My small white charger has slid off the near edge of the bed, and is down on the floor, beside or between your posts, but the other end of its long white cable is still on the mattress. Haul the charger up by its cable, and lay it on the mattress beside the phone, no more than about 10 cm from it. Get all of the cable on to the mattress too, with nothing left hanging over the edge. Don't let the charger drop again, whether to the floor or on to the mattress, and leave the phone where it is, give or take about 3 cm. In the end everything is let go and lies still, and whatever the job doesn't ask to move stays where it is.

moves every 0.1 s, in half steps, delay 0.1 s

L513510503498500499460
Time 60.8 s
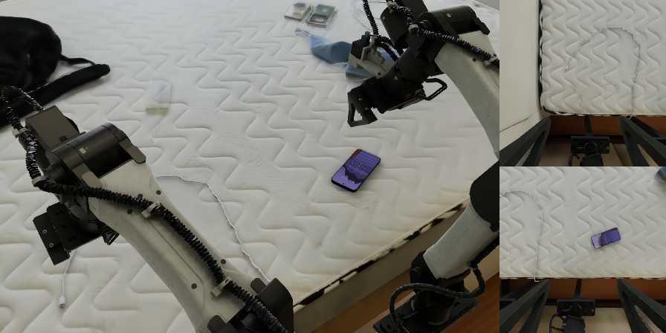C543 R556640437475590536584501555094 L442639364476589538583498556094

L526520509497500497460
L561546517490500494461
L587560524487498494481
L604572525487494494490
L604576525487488494500
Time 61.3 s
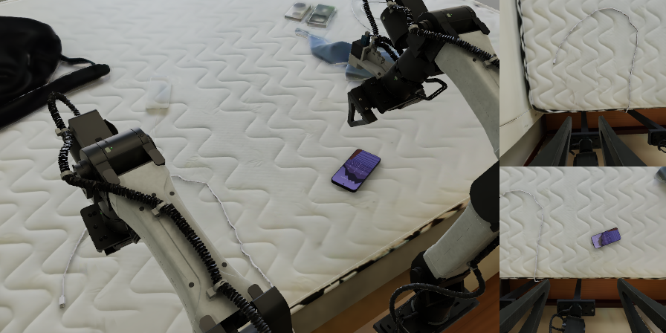C543 R556640437475590536584501555094 L457650370484594531587498550037

L600578527485484496500
L598578530485482496500
L598580533487482494500
L597588534482480493500
L598594536481480492500
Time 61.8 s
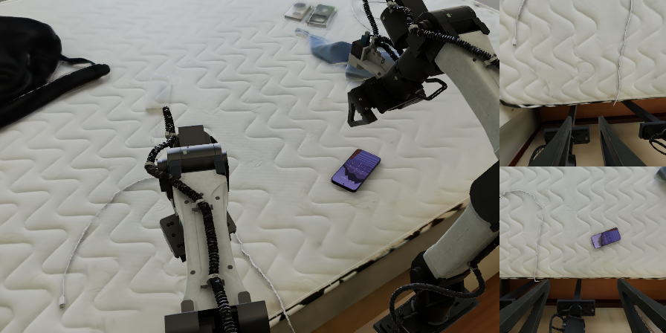C543 R556640437475590536584501555094 L482667376490598520587499549037

L600596537481482492500
L597602534482484493500
L592610533484484491500
L577616526485486490500
L566618521486488488500
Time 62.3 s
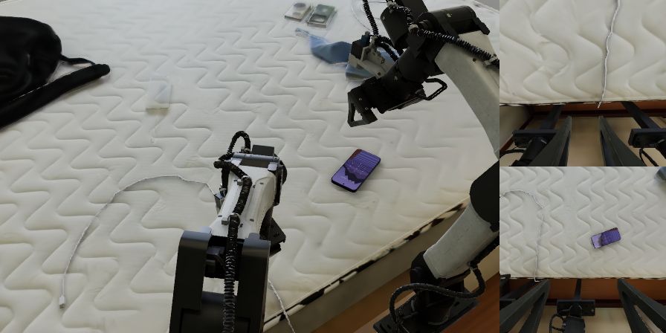C543 R556640437475590536584501555094 L500686382493600507586502551037

L551602514489490488500
L542588512491492489500
L533562507492494491500
L524544502494496492500
L515526494494496495500
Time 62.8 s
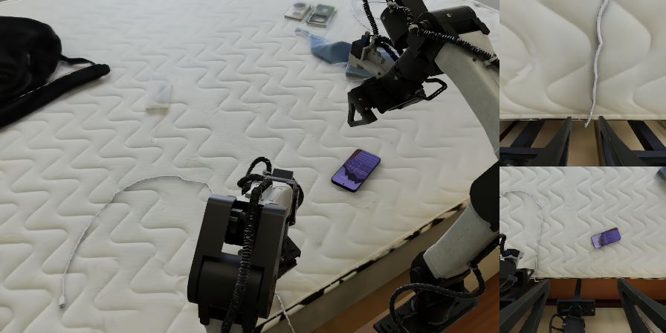C543 R556640437475590536584501555094 L508703386497600502584501554037

L510518488493498496500
L507512485491498498500
L505512481490498497500
L504512480488498498500
L504512480488498498500
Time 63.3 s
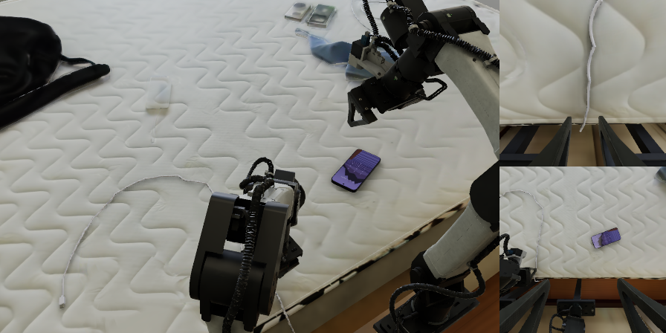C543 R556640437475590536584501555094 L509705388498600504584499555037

L501512480490498499500
L501506483493500499500
L500502484494500500500
L499500489
L499500492
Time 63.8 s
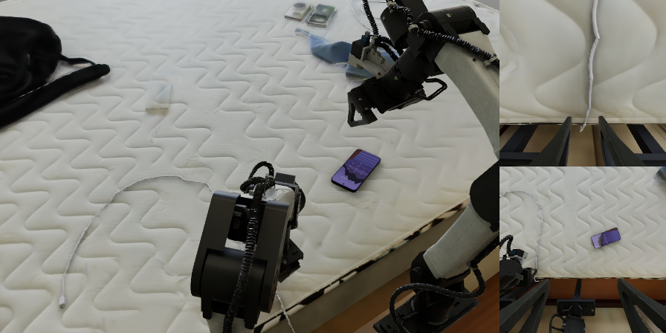C543 R556640437475590536584501555094 L510706386499600501583500555037

L498500493
L498498496
hold
hold
hold
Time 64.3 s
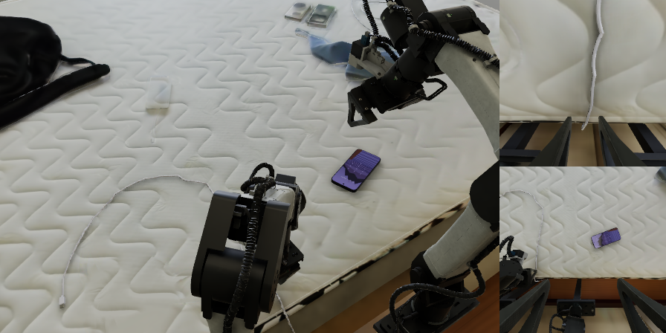C543 R556640437475590536584501555094 L510706385499600499583501555037

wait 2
L502504504501500498493
L503510505501500498493
L506514508
L506514508
L510518513
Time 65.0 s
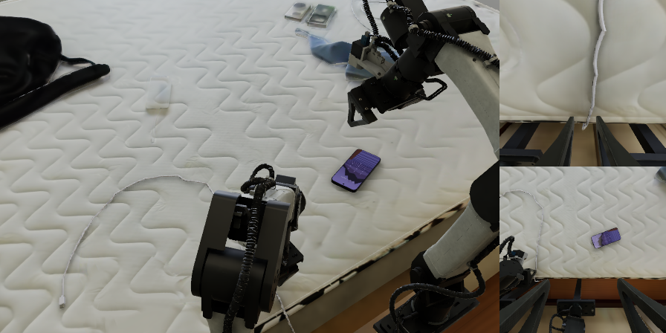C543 R556640437475590536584501555094 L510707385499600498583502555030

L510518516
L513520519
L512516520505500497500
L509518518505500497500
L507520516507500498500
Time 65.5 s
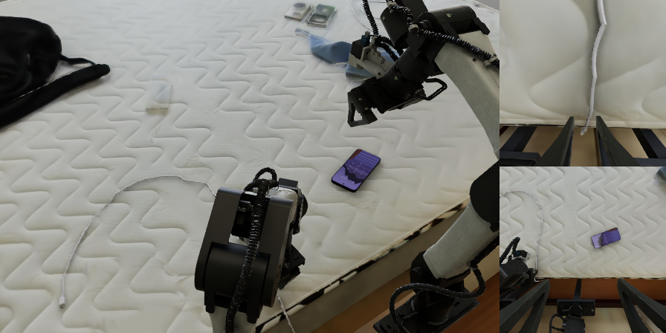C543 R556640437475590536584501555094 L511709385498600497584503555030

L507520516507500498500
L506522515507500498500
L507522516507500498500
L506522515507500498500
L500500500500500500500
